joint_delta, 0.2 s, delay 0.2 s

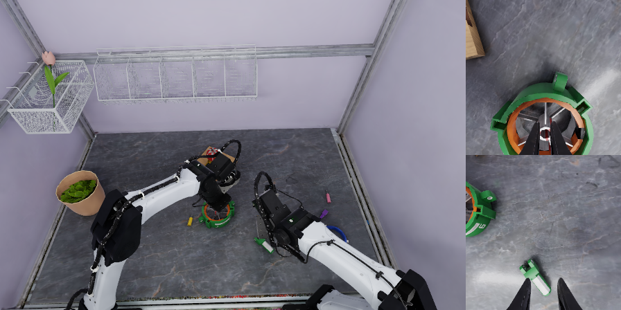R joints 36 67 47 -43 15 27, 245 -180 109, 48 4 -88, 8 -100 0, 28. L joints -44 123 101 -53 -1 3, 346 -20 61, 18 -17 -97, -71 -70 -1, 13. Camera -106 -60 888, 63 -1 -78, -2 -100 -1

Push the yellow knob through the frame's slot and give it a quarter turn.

R678770745432645791501 L618349365537643680506
